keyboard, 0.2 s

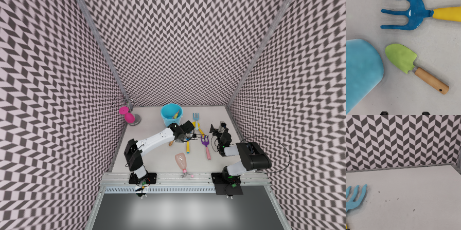R 376 750 490, 8 11 99, 100 2 -8, 93. L 42 702 375, 6 89 46, -5 46 -89, 30. Camera 888, -1 77 64, 100 2 0

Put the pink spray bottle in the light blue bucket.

L> d5 f7 s25 k1 e7 j4
